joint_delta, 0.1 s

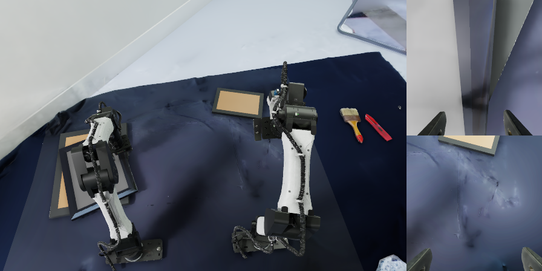R joints -13 78 99 -83 -7 -11, 281 -274 309, 48 1 -88, 0 -100 -1, 93. L joints 10 118 92 -64 -4 -12, 382 306 56, -1 6 -100, 37 -93 -6, 60. Camera -172 -28 982, 56 -3 -83, -8 -100 -2

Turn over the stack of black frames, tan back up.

R499502499502501496501 L500510484522499495499
